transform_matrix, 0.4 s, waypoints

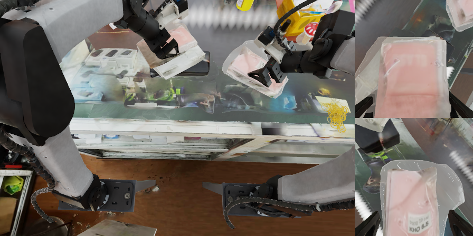R 407 -249 74, 48 45 -75, 80 -58 16, 93. L 447 43 109, 25 -47 -85, -85 -52 3, 90. Camera 55 1 565, 31 2 -95, 3 -100 -1
right matrix: 0.360 0.797 0.485 0.407 0.676 -0.581 0.453 -0.249 0.643 0.165 -0.748 0.074; gripper: 0.093
left matrix: 0.456 -0.853 0.252 0.447 -0.715 -0.520 -0.468 0.043 0.530 0.033 -0.847 0.109; gripper: 0.090

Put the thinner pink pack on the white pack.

right matrix: 0.360 0.798 0.483 0.407 0.677 -0.579 0.454 -0.249 0.642 0.164 -0.749 0.074
left matrix: 0.456 -0.838 0.299 0.467 -0.694 -0.546 -0.469 0.027 0.556 0.006 -0.831 0.099; gripper: 0.072
